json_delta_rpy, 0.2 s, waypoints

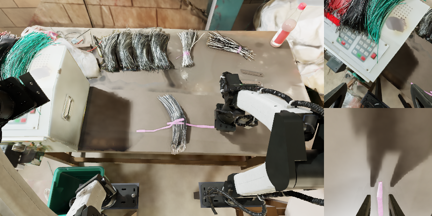R 248 -206 24, -1 0 -100, -99 14 1, 26. L 185 345 350, 45 32 -83, 58 -81 1, 94. Camera -4 25 715, 43 -1 -90, -1 -100 0

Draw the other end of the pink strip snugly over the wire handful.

{"right": {"position": {"x": 0.2, "y": -3.5, "z": 22.4}}, "left": {"position": {"x": -0.1, "y": -0.1, "z": 0.0}}}
